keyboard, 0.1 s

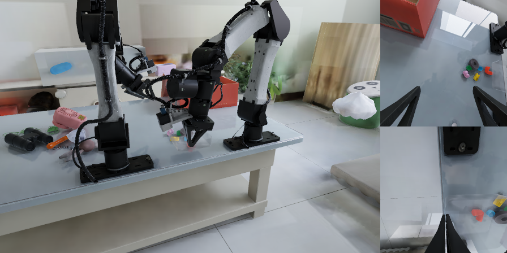R 3 332 656, -19 98 -1, -35 -6 94, 2. L -165 269 922, 62 75 23, 54 -19 -82, 94. Camera 396, 0 39 92, 100 0 0

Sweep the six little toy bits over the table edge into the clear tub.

R> d6 s12 q1 x2 L> d7 f5 s3 i1 e2 l1
